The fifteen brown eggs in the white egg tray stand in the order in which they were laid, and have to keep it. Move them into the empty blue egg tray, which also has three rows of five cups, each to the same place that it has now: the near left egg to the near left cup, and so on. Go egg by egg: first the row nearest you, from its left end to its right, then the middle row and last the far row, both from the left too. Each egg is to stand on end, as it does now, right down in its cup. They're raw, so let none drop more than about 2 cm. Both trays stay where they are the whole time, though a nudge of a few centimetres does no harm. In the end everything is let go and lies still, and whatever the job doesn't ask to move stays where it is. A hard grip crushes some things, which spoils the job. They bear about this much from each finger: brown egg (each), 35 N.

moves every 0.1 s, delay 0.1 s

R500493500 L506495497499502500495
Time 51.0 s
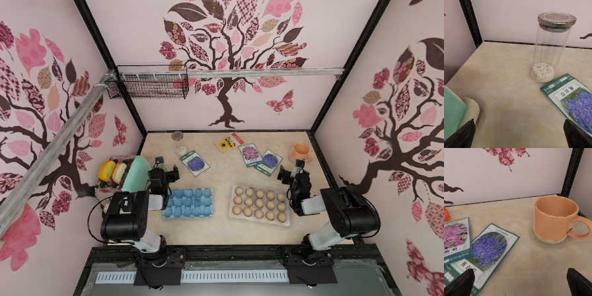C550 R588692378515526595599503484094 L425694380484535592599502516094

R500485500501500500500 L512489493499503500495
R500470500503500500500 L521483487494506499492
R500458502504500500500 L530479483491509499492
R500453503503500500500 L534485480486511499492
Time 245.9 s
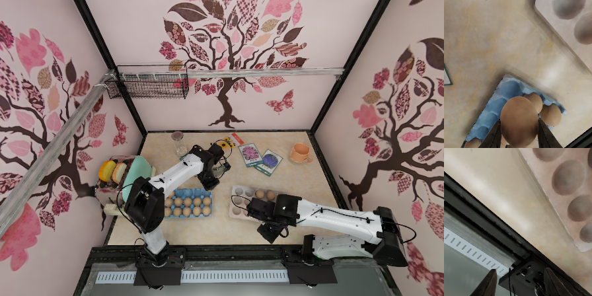C550 R545692298500600501571499571049 L483690350505600508554504416038

L460494505510500497500
L460495505511500497500
L459496505512499498500
L459496504511498499500
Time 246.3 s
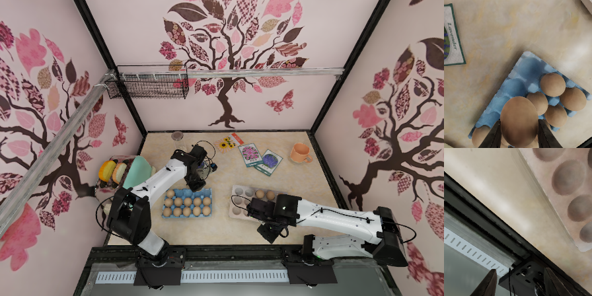C550 R545692298500600501571499571049 L468690349507599514557508418038

L460496505510497499500
L473495506508498499500
L476496506507496500500
L479497505505495500500
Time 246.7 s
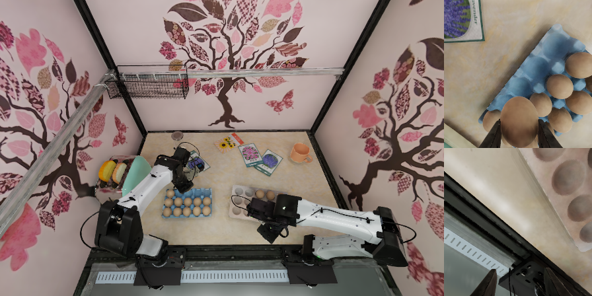C550 R545692298500600501571499571049 L456691349506598520562512422038

L477498503504493500500
L481497503504494499500
L486500503503496500500
L489502503501497500500
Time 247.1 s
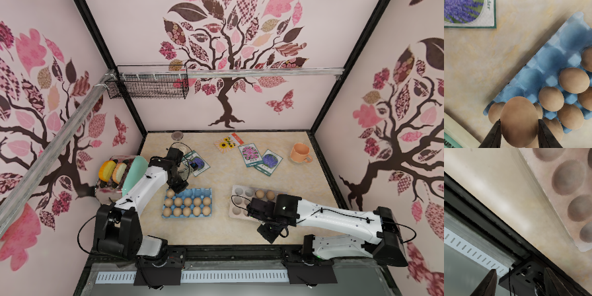C550 R545692298500600501571499571049 L450691350505598521567513427038

L490504503500497500500
L491505503500497500500
L492507502499497500500
L492508502498498500500
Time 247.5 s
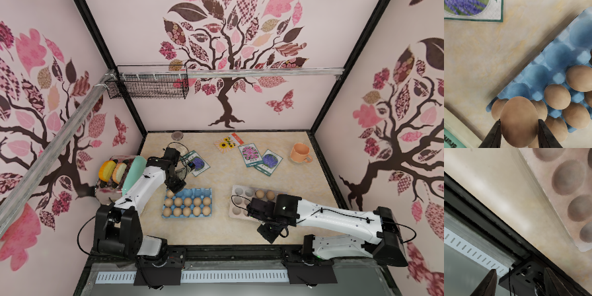C550 R545692298500600501571499571049 L447692350504598521570513429038

L492508502498497500500
L493507502
L496504501
L498503501
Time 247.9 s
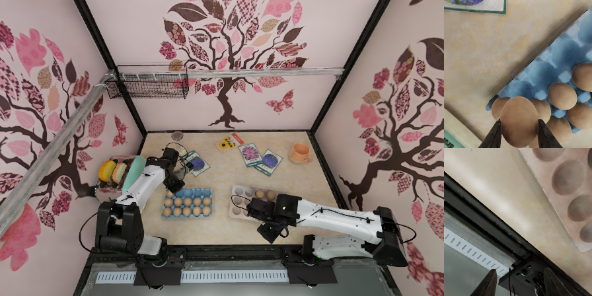C550 R545692298500600501571499571049 L445694350503598519572511431038

L498502501
L498502501
L498502502
L499501501
L499501501
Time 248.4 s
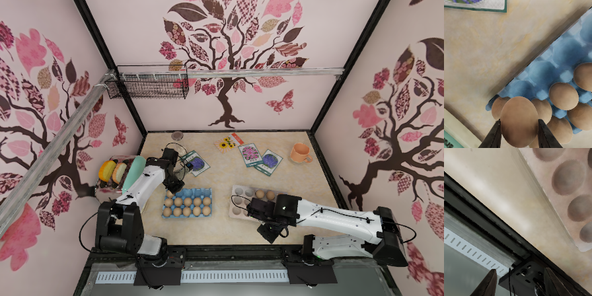C550 R545692298500600501571499571049 L445694350503598519572511431038

hold
hold
hold
hold
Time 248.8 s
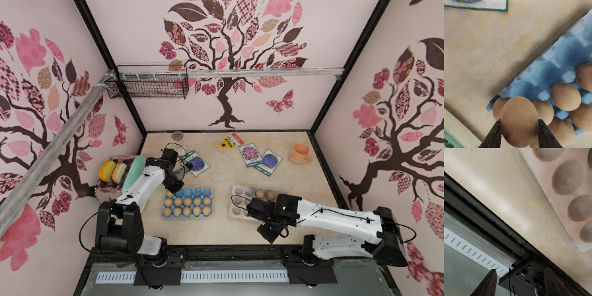C550 R545692298500600501571499571049 L444695351502598519572512431038

hold
L500508500496500500500
L500517499492500501500
L500524500489499501500
L500523501490499501500
L500516502493499501500
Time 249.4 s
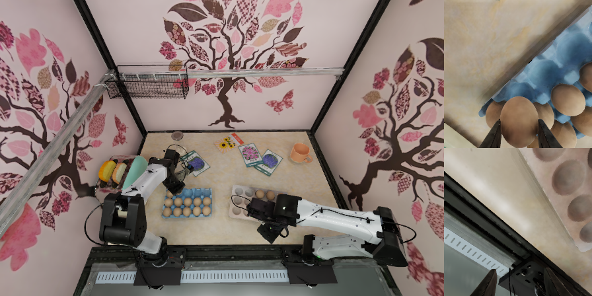C550 R545692298500600501571499571049 L444701350502599510572506431038

L500510504495500501500
L500508505496500501500
L500506505496500501500
L501505506497500501500
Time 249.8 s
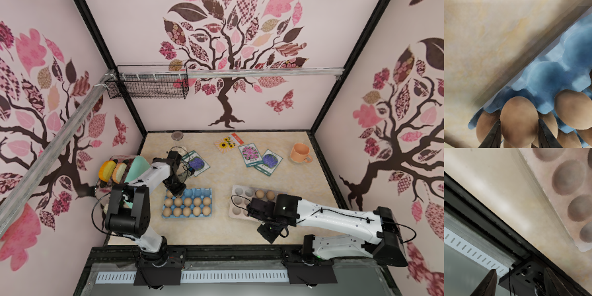C550 R545692298500600501571499571049 L444706350501600503572502430038

L500504505497500501500
L500504504497500501500
L500503503
L500501502498499501500
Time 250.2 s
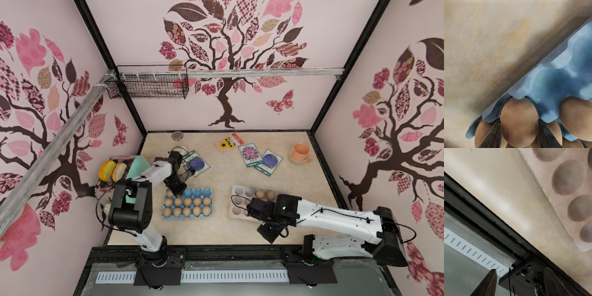C550 R545692298500600501571499571049 L444709350500600501572500430038

L500499502
L500499502
L500498502
L500498502
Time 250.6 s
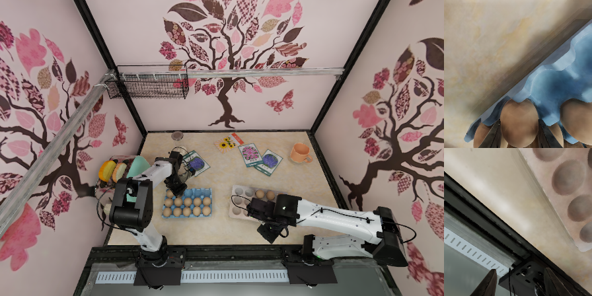C550 R545692298500600501571499571049 L444709350500600500572500430038

L500498502
L500498501
hold
hold
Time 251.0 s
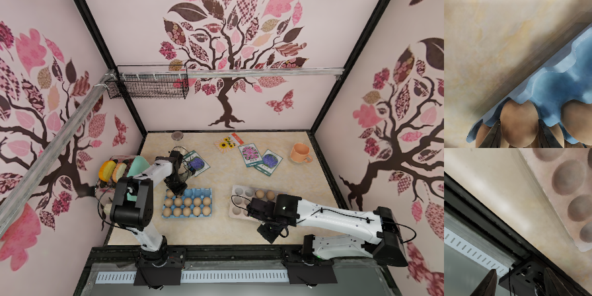C550 R545692298500600501571499571049 L444709351500600500572500430038

hold
hold
L499500500499500500514
L500499500499500500512
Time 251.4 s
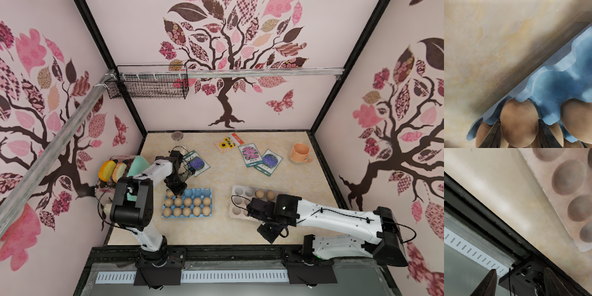C550 R545692298500600501571499571049 L444709351500600499572500431040

L500499500500501500507
hold
L500491498504500499500
L500482498507500499500
L507471498512503498500
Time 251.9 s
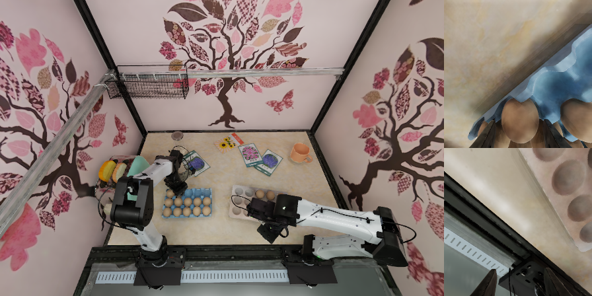C550 R545692298500600501571499571049 L444707352500600501572501431050

L514464496515506498500
L526473495511510498500
L537484494506513498500
L542496495500511499500
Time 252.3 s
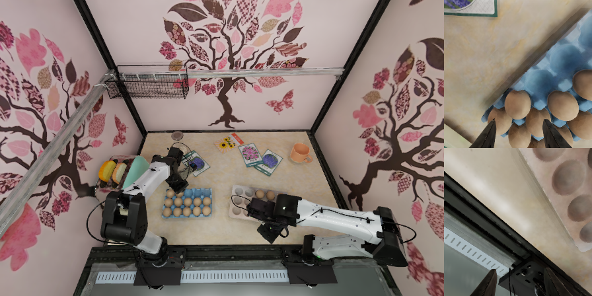C550 R545692298500600501571499571049 L449698352502599514567509427050

L543498498498508499500
L544498503498505499500
L544498503498503499500
L544498502498501499500
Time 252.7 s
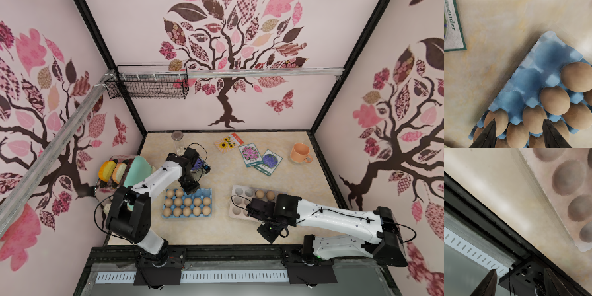C550 R545692298500600501571499571049 L464697350504599511558507419050

L543498501498501499500
L543498501498500500500
L543499501498499500500
L544499500498499500500
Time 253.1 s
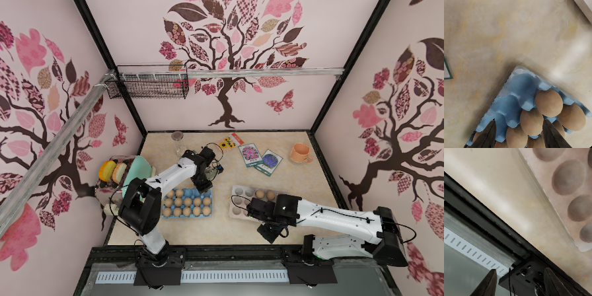C550 R545692298500600501571499571049 L478697351505600508554504416050

L543499500
L543499499
L543500499499497499500
L543500499499496499500
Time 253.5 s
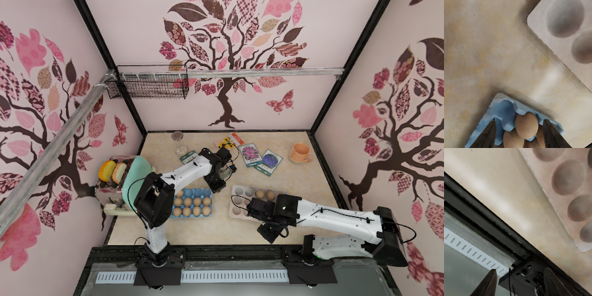C550 R545692298500600501571499571049 L495696351505600507553503415050

L542501500499496499500
L543501499499496499500
L543501499499496498500
L543501498500495498500
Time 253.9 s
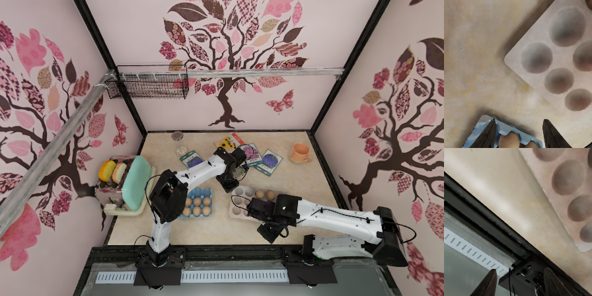C550 R545692298500600501571499571049 L508697351506600507555502416050

L543501498500495498500
L543501498500494497500
L543501498500494497500
L542502498501494496500
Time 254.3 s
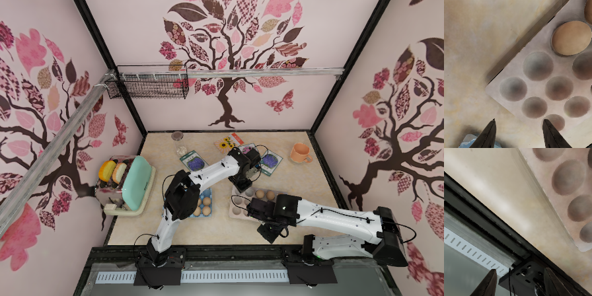C550 R545692298500600500571499571049 L523696351509599508557501418050

L542502498501496496500
L528503498501497497500
L525503499501499497500
L523503499502500497500
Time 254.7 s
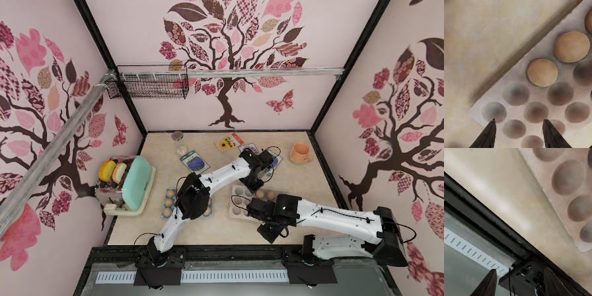C550 R545692298500600500571499571049 L535696350513599509559500420050

L527502501502502496500
L522503500502502497500
L518506499501502498500
L514509500
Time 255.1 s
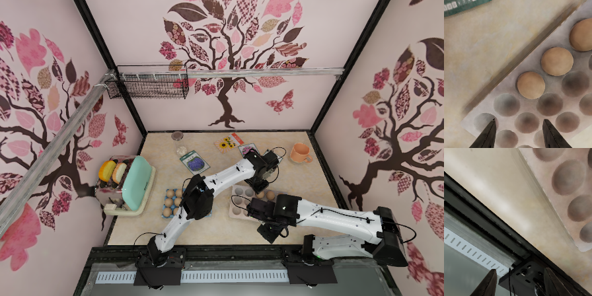C550 R545692298500600500571499571049 L541696350516598511558499419050

L514510500501501499500
L513510500
L513509499
L514507501501502498500
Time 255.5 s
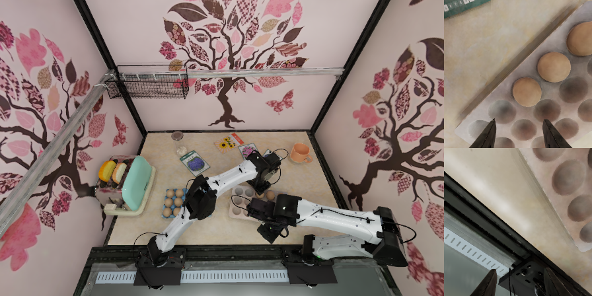C550 R545692298500600500571499571049 L544699350516598510558499418050

L513507501
L511507500
L509506500
L506505499
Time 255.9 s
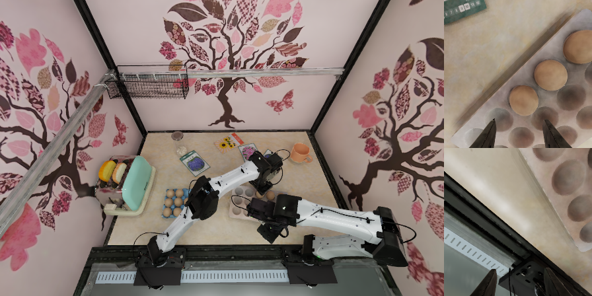C550 R545692298500600500571499571049 L546700350517598511557499418050

L505503499
L505503499
L505503499
L505503499
L504503500
L503502501
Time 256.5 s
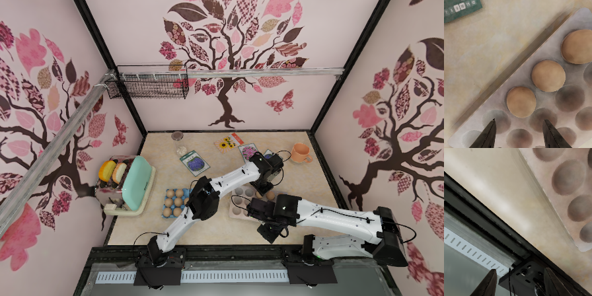C550 R545692298500600500571499571049 L547701350517598510557499418050

L502500502
hold
hold
hold
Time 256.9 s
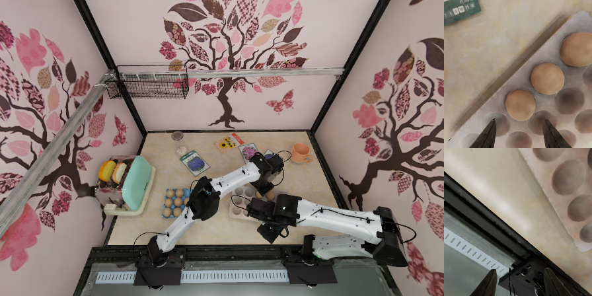C550 R545692298500600500571499571049 L547701350518598511556499417050

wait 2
L501506501500500501500
L503511501
L503513501499500502500
L502513500
L501510499
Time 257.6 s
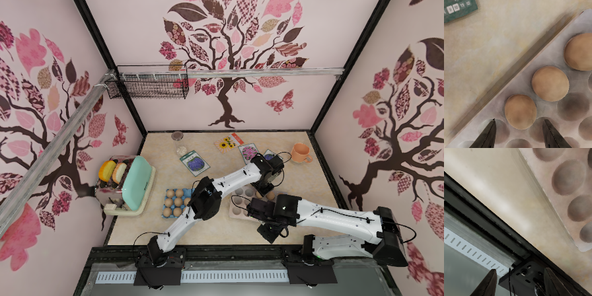C550 R545692298500600500571499571049 L548704350517598510556499417050

L499508498499500502500
L499509498
L498512497499500503500
L498510498499500503500
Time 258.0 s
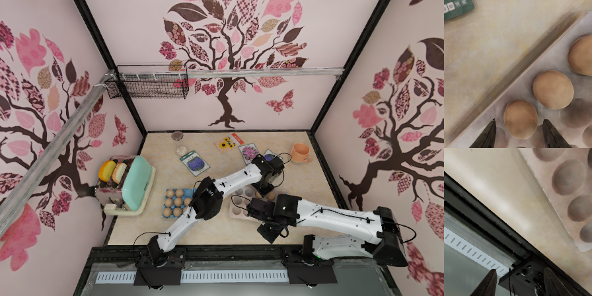C550 R545692298500600500571499571049 L549706351516598510556499417050

L499508498
L499506498
L499502498
L499500498
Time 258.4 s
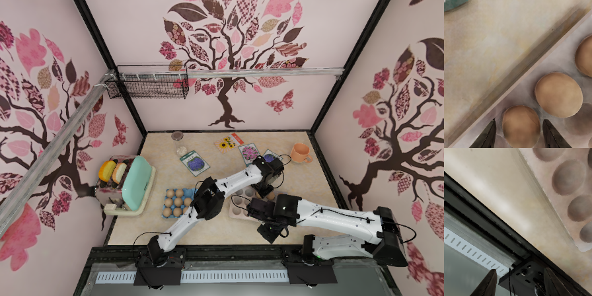C550 R545692298500600500571499571049 L549709351515599509556499417050

L499500498
L499500498
L499500498
L498500498
L498500499
L498500500
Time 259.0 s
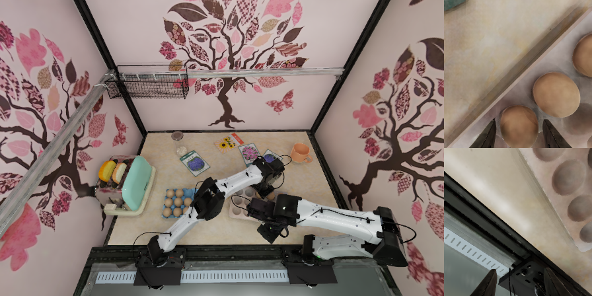C550 R545692298500600500571499571049 L549709350515599509556499417050

L498500500
L498500500
L499500500499500500495
L499500500499500500495
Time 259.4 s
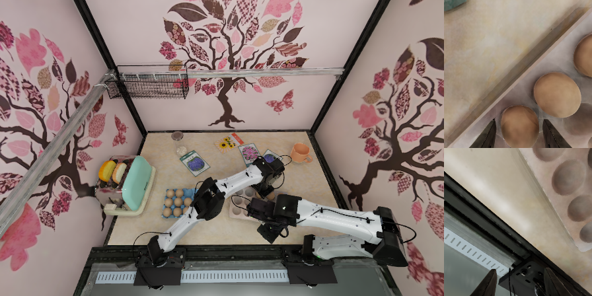C550 R545692298500600500571499571049 L549709350514599509556500417049

L500500500500500500492
L500499500500500500492
L500499501500500500492
L500499501500500500494
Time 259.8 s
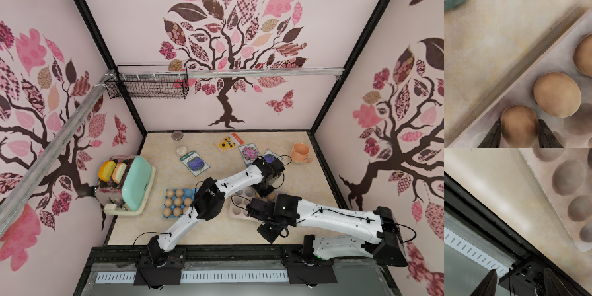C550 R545692298500600500571499571049 L549709350514599509556500417039

L500499501500500500495
hold
L501493501501500498506
L501488500
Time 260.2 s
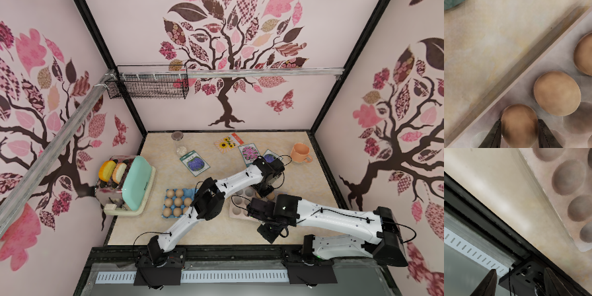C550 R545692298500600500571499571049 L549709350514599509556500417038

L500475500502500496500
L500463500503500494500
L500449500505500491500
L500436500507500489500
L491433500507499489500
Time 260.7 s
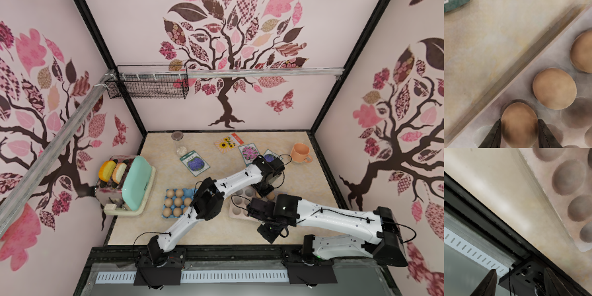C550 R545692298500600500571499571049 L548705350515598510556500417038

L483438500505499491500
L470456499503500495500
L463470502502502497500
L456482503501503499500
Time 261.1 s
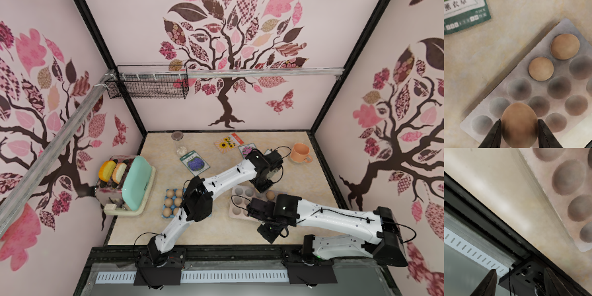C550 R545692298500600500571499571049 L543691349520597514557500418038

L458484505502504498500
L461484505504505497500
L463484504504505496500
L463484503505505495500
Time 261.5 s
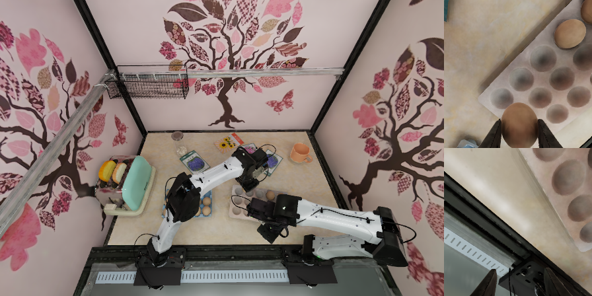C550 R545692298500600500571499571049 L526691349515598512556501417038

L463485504505505494500
L462486503505505494500
L463487504505505494500
L463488503506505494500
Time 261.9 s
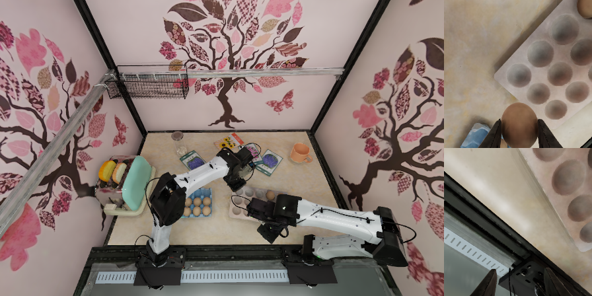C550 R545692298500600500571499571049 L513690350516598513555502417038

L463489502506504494500
L462490502507504494500
L463490502508503493500
L463491503508503493500
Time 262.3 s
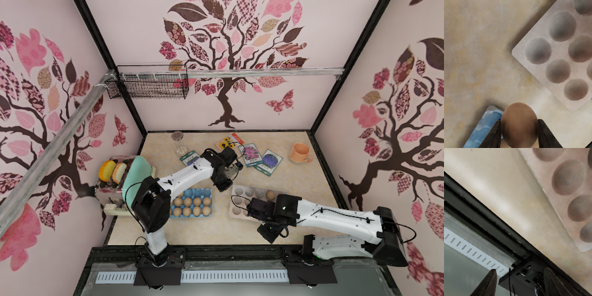C550 R545692298500600500571499571049 L499690350517597515555503417038

L463492502509502493500
L464492503509502494500
L463493502510501494500
L464493503511501494500
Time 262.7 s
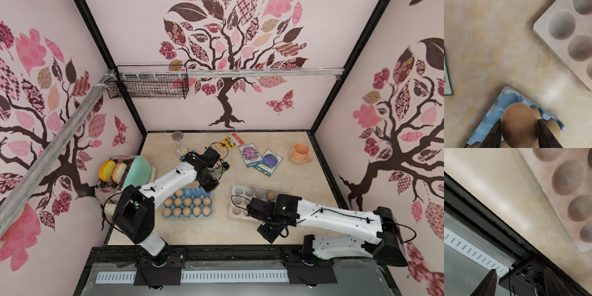C550 R545692298500600500571499571049 L485690350519596520557506418038

L463494502511500495500
L464494502511499495500
L465495503510497496500
L478495503508499496500
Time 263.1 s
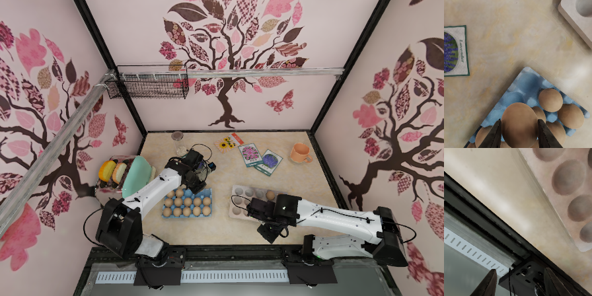C550 R545692298500600500571499571049 L471690350519594527562510422038

L481496503507498497500
L483497502505497497500
L480498501505495497500
L485497501504496497500
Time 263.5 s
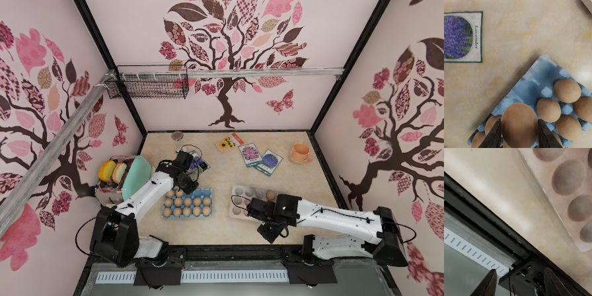C550 R545692298500600500571499571049 L463691351518594531567512426038

L490500500503498497500
L494502501502499498500
L494505500501499498500
L495505500500499498500
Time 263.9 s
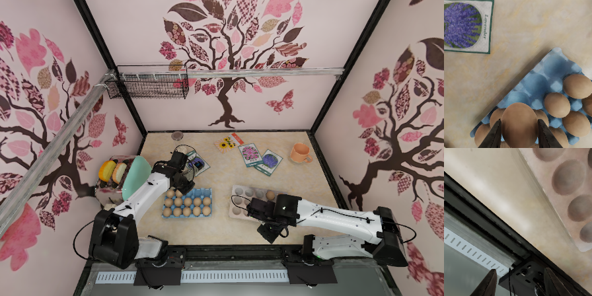C550 R545692298500600500571499571049 L459692351516594531570511430038

L495507500
L495508500499499499500
L495509499
L496507500499500499500
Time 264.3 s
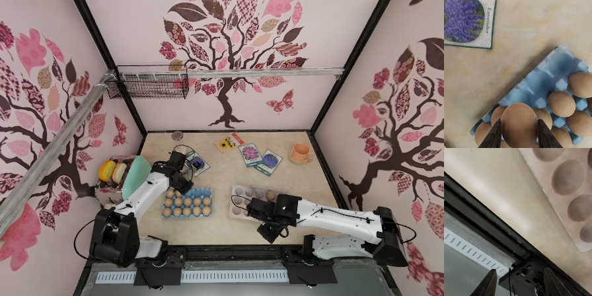C550 R545692298500600500571499571049 L457693351515594530572510431038

L498505500
L500503500
hold
L501500500502501498500
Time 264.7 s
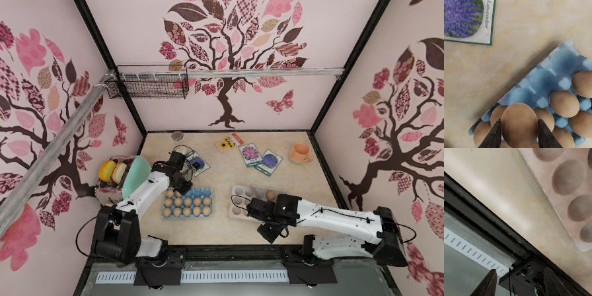C550 R545692298500600500571499571049 L456695351514595528573509432038

L501500500502501498500
L501509500499501499500
L501516500495501500500
L501522501492501501500
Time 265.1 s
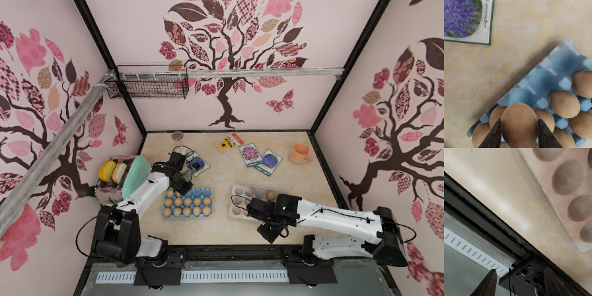C550 R545692298500600500571499571049 L456696351515595528572509432038

L501524501491501502500
L501519501493501501500
L501512503495500501500
L502508504497500500500
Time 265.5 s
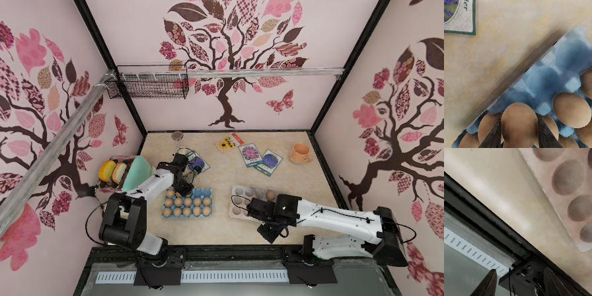C550 R545692298500600500571499571049 L456704350513598518572503431038

L501507504497500500500
L502506504497500500500
L501506503496500500500
L501506502496500501500
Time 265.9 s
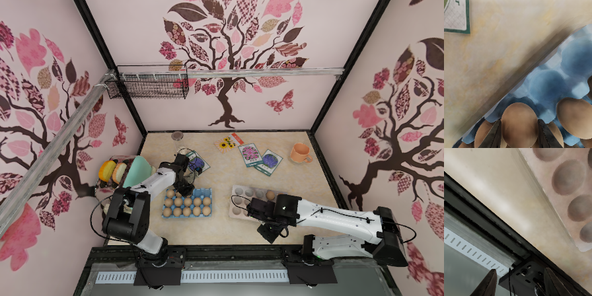C550 R545692298500600500571499571049 L456707351512598515572502431038

L501504501497500500500
L501502501
hold
hold
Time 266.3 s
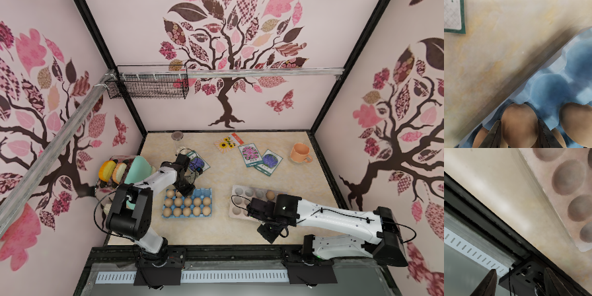C550 R545692298500600500571499571049 L457709352512598513572500430038

hold
hold
hold
hold
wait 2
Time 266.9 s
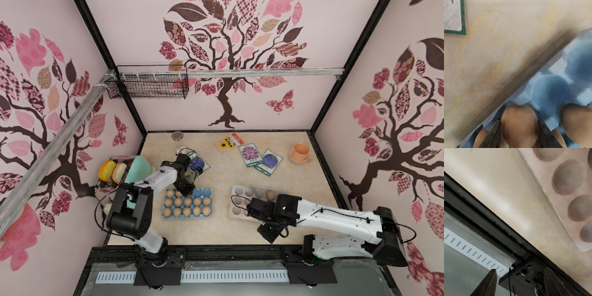C550 R545692298500600500571499571049 L457709352512599512572500430038

hold
hold
hold
hold
R502501507502502504500 L500500500499500500514
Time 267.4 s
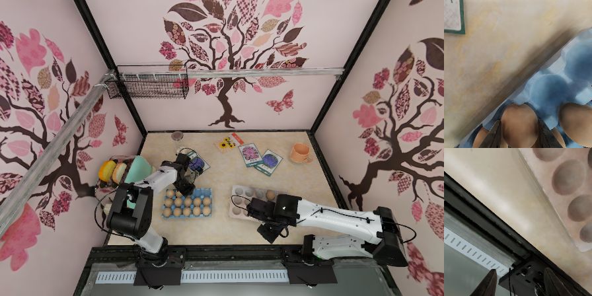C550 R545692298500600500571499571049 L457709352512599512572500430038

R505502515503504508500 L500499500499500500512
R508503527507506514500 L500499500499500500507
R509504536510507517500
R508505540513506517500 L499493498502500500500
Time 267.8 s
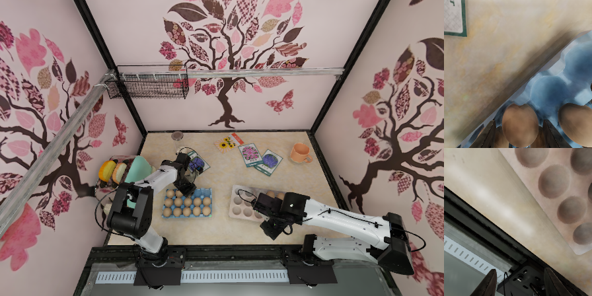C550 R548692303493600504576502565049 L457708352512599512572499430050

R505505543515504516500 L499486498506500499500
R503505545515502514500 L499472497511500498500
R501504546516500512500 L499461495516500497500
R501503547517498509500 L502464482511496497500
